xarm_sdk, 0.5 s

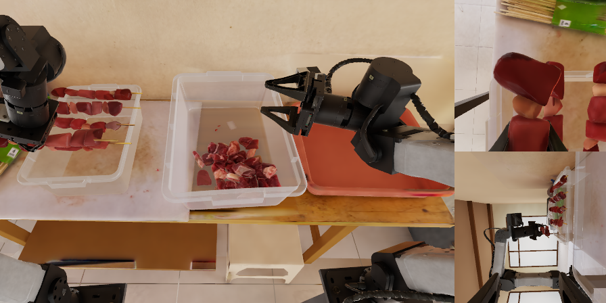R 295 -97 269, 34 94 -1, -1 0 -100, 60. L 288 384 180, 6 46 -88, 100 -2 6, 30. Camera -59 11 570, 61 -5 -79, -7 -100 2
right.set_servo_cartesian([295.2, -97.4, 268.5, -90.4, 0.6, -20.1])
right.set_gripper_position(543)
left.set_servo_cartesian([288.1, 383.7, 179.7, 176.2, -27.7, 90.7])
left.set_gripper_position(271)

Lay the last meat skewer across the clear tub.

right.set_servo_cartesian([295.2, -97.4, 268.4, -90.4, 0.7, -20.1])
right.set_gripper_position(546)
left.set_servo_cartesian([274.6, 391.1, 183.2, 180.0, -29.4, 89.5])
left.set_gripper_position(0)
